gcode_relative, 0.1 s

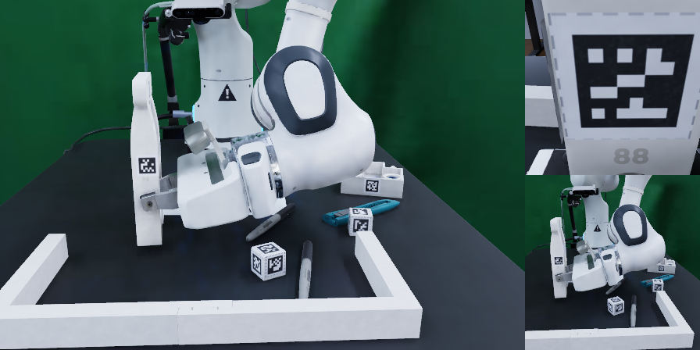R 469 -105 70, 7 -98 -21, -100 -7 -2, 30. Camera 1059 -27 279, -95 9 -30, 10 100 1

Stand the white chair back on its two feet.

G91 G1 X-1.4 Y-0.3 Z-2.1 A0.0 B0.0 C0.0 S22.9
